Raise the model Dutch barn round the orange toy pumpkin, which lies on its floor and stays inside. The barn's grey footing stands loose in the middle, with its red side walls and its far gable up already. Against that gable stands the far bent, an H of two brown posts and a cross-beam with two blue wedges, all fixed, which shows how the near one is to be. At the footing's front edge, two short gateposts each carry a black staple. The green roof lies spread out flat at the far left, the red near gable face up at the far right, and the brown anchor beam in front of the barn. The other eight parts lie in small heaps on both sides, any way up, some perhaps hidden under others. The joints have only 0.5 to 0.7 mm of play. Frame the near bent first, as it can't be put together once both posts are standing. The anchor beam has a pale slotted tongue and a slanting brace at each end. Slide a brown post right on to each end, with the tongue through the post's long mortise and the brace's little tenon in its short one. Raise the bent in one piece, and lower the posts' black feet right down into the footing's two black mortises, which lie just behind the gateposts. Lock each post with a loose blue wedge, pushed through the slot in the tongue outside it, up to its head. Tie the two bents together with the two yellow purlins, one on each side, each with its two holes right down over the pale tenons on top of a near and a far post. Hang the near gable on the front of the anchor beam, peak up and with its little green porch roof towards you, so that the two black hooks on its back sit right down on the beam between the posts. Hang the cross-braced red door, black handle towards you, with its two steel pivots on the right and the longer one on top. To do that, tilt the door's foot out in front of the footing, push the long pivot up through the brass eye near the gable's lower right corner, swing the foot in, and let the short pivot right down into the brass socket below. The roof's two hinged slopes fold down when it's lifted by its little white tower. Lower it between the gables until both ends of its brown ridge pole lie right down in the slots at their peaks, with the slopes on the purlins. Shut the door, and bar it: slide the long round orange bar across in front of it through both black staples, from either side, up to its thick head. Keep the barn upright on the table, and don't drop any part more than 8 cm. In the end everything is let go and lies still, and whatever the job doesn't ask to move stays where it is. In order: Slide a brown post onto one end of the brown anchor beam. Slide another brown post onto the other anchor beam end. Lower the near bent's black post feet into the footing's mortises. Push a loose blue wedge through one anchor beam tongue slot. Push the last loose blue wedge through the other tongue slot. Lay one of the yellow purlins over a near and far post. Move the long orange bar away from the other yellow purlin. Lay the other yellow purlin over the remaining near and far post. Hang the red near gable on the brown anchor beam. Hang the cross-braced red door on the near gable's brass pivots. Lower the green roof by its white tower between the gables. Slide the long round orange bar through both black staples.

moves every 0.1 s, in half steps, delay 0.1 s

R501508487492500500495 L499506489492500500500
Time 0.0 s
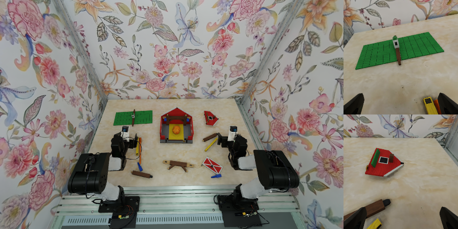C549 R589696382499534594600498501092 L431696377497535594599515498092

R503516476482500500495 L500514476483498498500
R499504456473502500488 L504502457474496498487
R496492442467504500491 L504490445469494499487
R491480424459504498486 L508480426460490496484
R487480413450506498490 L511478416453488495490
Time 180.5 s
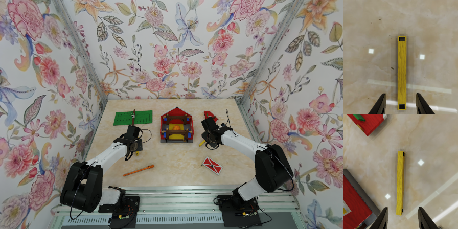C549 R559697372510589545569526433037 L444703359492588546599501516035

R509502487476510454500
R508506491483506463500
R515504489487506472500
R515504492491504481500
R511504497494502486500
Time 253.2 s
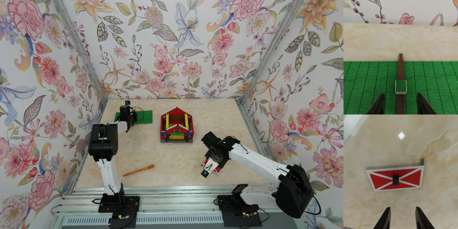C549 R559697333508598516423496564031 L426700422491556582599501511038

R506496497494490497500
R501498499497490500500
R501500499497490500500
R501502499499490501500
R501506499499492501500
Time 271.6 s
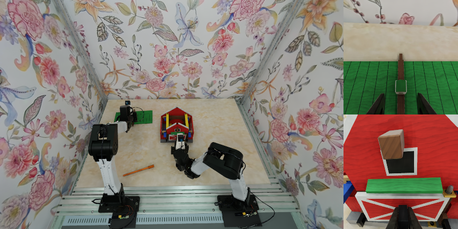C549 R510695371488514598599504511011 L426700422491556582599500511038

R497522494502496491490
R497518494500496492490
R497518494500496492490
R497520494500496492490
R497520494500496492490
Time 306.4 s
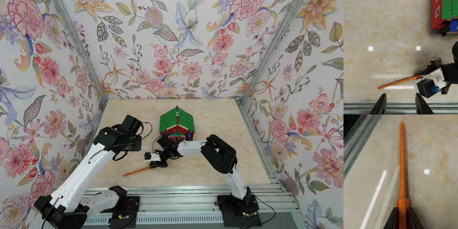C549 R469713331431566470467508594015 L454661339498591542600501503034

R498478509502500504490
R492456517503502506490
R495446514502500507490
R496438510503500508490 L500498503503502500500
R518442500503500508490 L509498508507510501500
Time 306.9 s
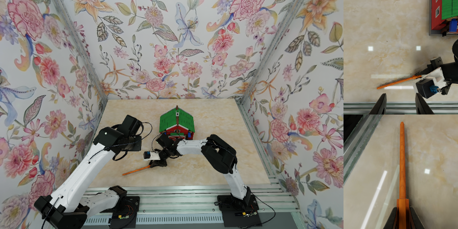C549 R469712332432567470467509594015 L454661339498591542600501503034

R537442498503500508490 L516498512511516502500
R564442498506500511490 L520504513519526503500
R581450500508500512490 L522512514522532506500
R568460499508498512490 L516510512519528503500
R562474497508496512490 L518506513520528505500
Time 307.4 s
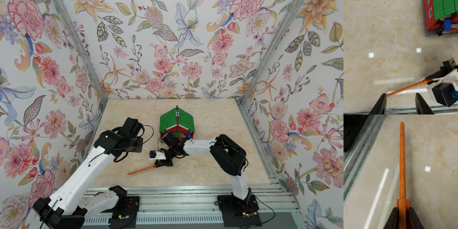C549 R479708331432568471470510595015 L455663340501588547600503493034

R562482491508494512490 L520508513520530505500
R577492486506494508490 L523514510520534505500
R555484493508496510490 L519508509517526502500
R555474499509496514490 L520506510517526502500
R564472498508496512490 L525510509517530502500
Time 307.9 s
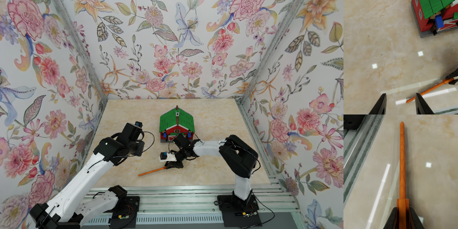C549 R493710329433569472472511595015 L457666341505584554597508478034

R581474497508496512490 L524516506519534503500
R586474500506498511490 L527516503520536502500
R588478496506496511490 L530514506520538502500
R587482493505494510490 L533512505521538500500
R589484494505494510490 L530512508521538500500
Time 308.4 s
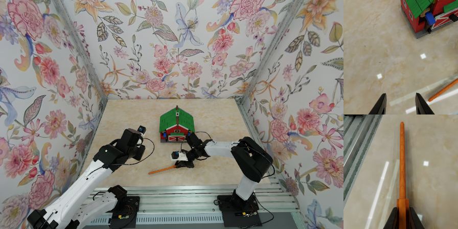C549 R509709331431568476475509596015 L459670340511580560591515462034

R589484494503494508490 L530514508523538502500
R586484491503494508490 L527510509523536502500
R586484494503494508490 L530510508523538502500
R586484494503494508490 L530510508523540502500
R583486494503494508490 L530510508521538500500
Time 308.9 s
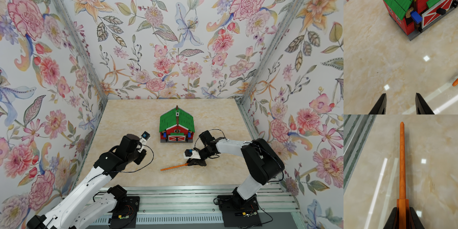C549 R526709335430568479478508597015 L461675340520575564581524447034

R581484497503494508490 L531510507521538500500
R578482503502496510490 L533508505523540499500
R571480508502496510490 L530508506523538499500
R567482518502498510490 L530508506524540500500
R565486521500498508490 L533506505524540500500
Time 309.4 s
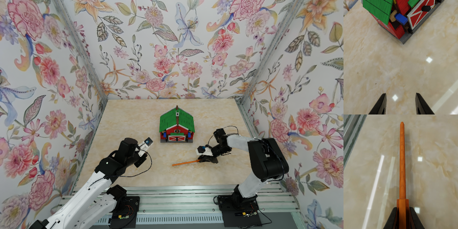C549 R543708341429568483482506598015 L464680340529570565568532434034

R563486522500500508490 L533506505524540500500
R561486528500502508490 L531506504525540499500
R560486532499504507490 L531504504525540499500
R558488534499504507490 L533504503525540499500
R556488540497504506490 L536504502527544500500
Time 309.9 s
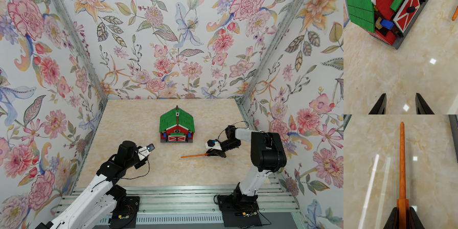C549 R557707351426567489488504599015 L466685340539566565553541426034

R554490541497506506490 L536508502530546500500
R538490526 L531504501525540499500
R532490521497502503490 L534504501530544500500
R531490523496502504490 L536504502531548501500
R530492530497504503490 L534514501533552503500
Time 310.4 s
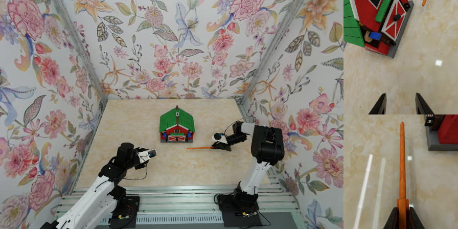C549 R566707363425566494493502600015 L469688341550560563535553422034

R530494527496504502490 L535518500534554504500
R522494517494504503490 L537518498536556502500
R518492513494502503490 L537514498537556504500
R515494508494502503490 L534512498536554502500
R512494505494502503490 L532514497533552503500
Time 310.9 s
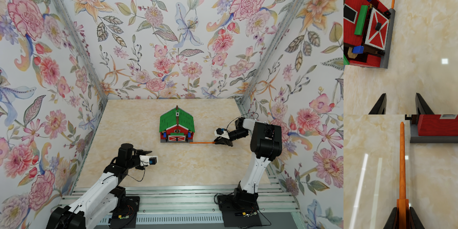C549 R571707371425566497497500600015 L472697341562557555510563423034

R506494503494502503490 L528514493528546501500
R506494503494502503490 L526512492525542499500
R501494501494502503490 L522510490521536498500
R497494500494502503490 L521510489518532498500
R493496496494502503490 L519506488515530498500
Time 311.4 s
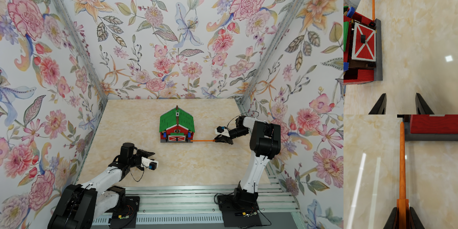C549 R572707375425566498497499600015 L474703342569556546490570429034

R488498492494502503490 L518504489514528496500
R488498492494500503490 L516506488512526495500
R488498489496500504490 L517504491511524494500
R489498488496500504490 L517500491508520494500
R491496489496500504490 L514500491505516494500
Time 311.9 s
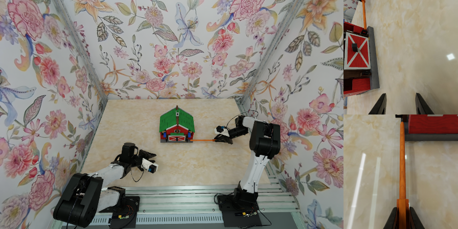C549 R572707375425566499498499600015 L475707341572556540480573435034

R491496486493500505490 L512494492504514493500
R491496486493500505490 L511492494502512491500
R491496486493500505490 L511488494502510491500
R492496488494500503490 L511486497504508490500
R494496489496500504490 L511484497504508490500
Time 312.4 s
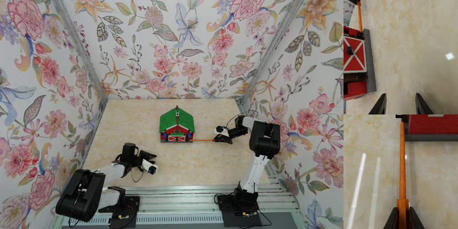C549 R571707375425566498497500600015 L475708341573557538477573436034

R495496493 L511484497504508490500
R498496496 L510488495502506491500
L507492495500504494500
L504496498
hold
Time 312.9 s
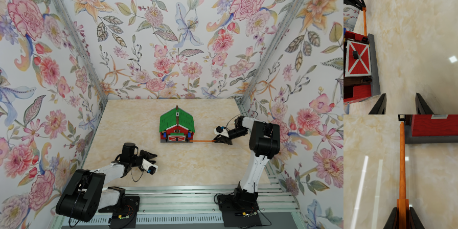C549 R571707374424564497498502600015 L477706340576553537478575438034

hold
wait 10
R497498506503500500490
R493498507506500500490
R492496506507500498490
R489496506508500500490
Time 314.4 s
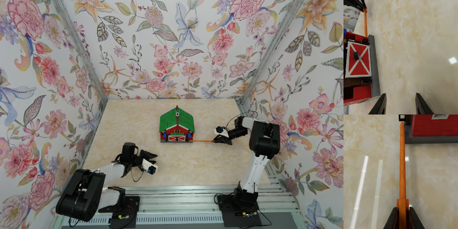C549 R571707373424564497497502600015 L477706340577553536478575437034

R486492506508500500490
R485490505508500500490
R489492506
R492494509
R493494510
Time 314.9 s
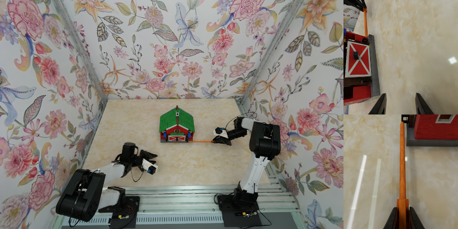C549 R569707373424565498496499600015 L477706340577553536478575437034

R495496509
R493496507
R495494506
R495494506
R499496504
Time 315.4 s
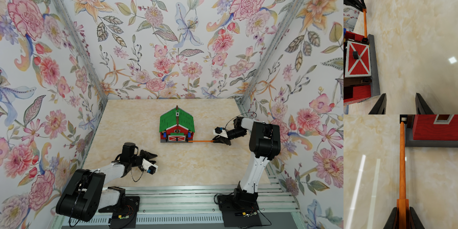C549 R569707373424565499497498600015 L477706340577553536478575437034

hold
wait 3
R497500503
R495500506506500500490
R492500506506500500490
R489500503507500501490
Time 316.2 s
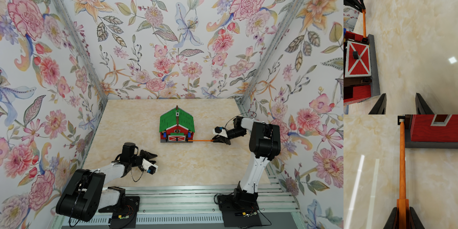C549 R568706374424565500497497600015 L477706340577553536478575437034

R487500502506500500490
R489500501506500500490
R489498501
R491498498
R494500497
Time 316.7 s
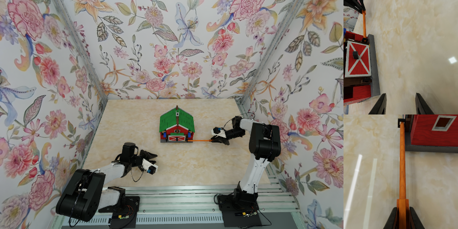C549 R566706374424565502497494600015 L477706340577553536478575437034

hold
hold
hold
R491500510508500500490
R484500521516502501490
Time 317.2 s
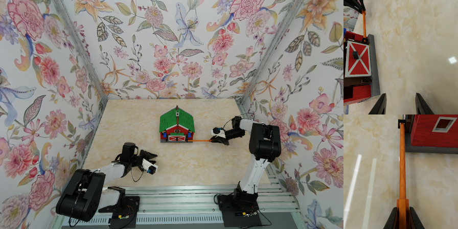C549 R565706374424565503497493600015 L477706340577553536478575437034

R473498527524504500490
R468496533531506501490
R455492538540506501490
R445488542545506501490
R438486539545506501490
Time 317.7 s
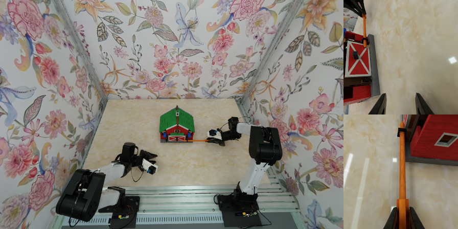C549 R558706373423563510498481598015 L477706340577553536478575437034

R438486536545506501490
R445488531540506501490
R450488525535506500490
R457490521531506498490
R463492517528506499490
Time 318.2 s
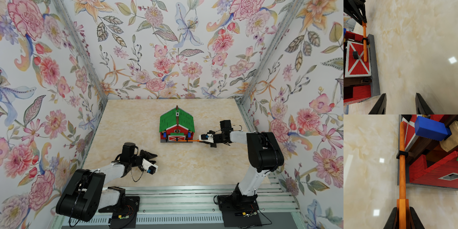C549 R545706373423560522497462592015 L477706340577553536478575437034

R470494516523504499490
R472494516518502500490
R478496512514502499490
R481498509513502498490
R482498508510502498490
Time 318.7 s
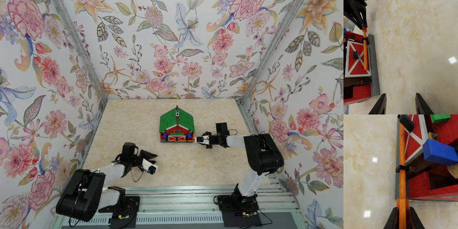C549 R539706373423557528498454589015 L477706340577553536478575437034

R483500507510502498490
R486500506507502498490
R486500506507502498490
R485502505
R485502502
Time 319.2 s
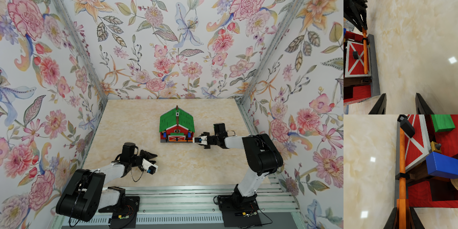C549 R536706373423557529498452588015 L477706340577553536478575437034

R489502503
R494502503
R497502503
R499502504
R499502504
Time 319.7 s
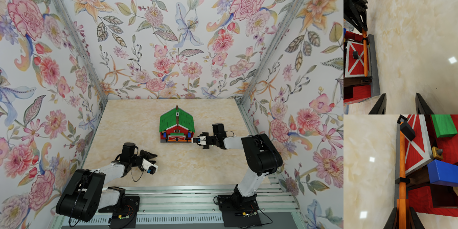C549 R535706372423556530498451587015 L477706340577553536478575437034

R499502504
R499502504
R499502504
R502502504
R502502504
R503502503
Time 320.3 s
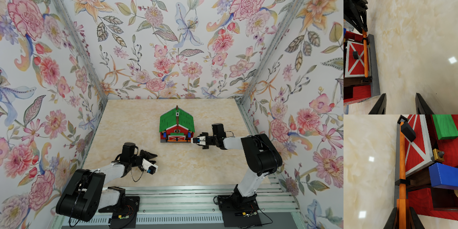C549 R534706372423556530497450587015 L477706340577553536478575437034

R503502503
R502502504
R503502503
R502502504
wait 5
R497500503
R493500505
R489500503
R485498505
R483500504
R483500504
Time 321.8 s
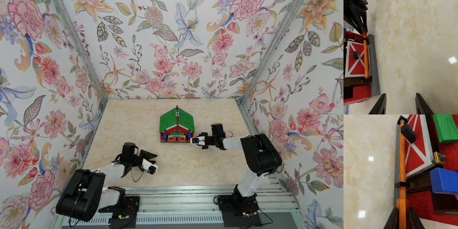C549 R533706373424557531497450586015 L477706340577553536478575437034

R483500504
R483500504
R483500501
R483502501
R486502501
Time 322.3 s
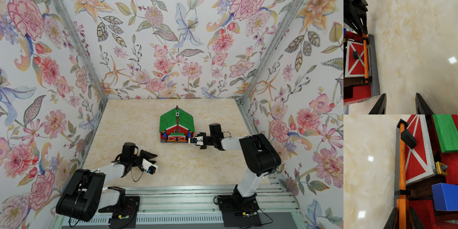C549 R531706372424557531498449586015 L477706340577553536478575437034

R489502501
R490502502
R493502502
R493502502
R494502500
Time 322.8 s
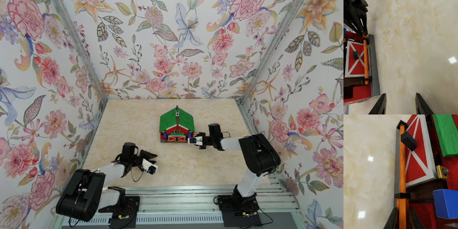C549 R530706372424557531498449586015 L477706340577553536478575437034

R496502502
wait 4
R497500500500498500505
hold
R504498496499500501514
R510498492499500501506
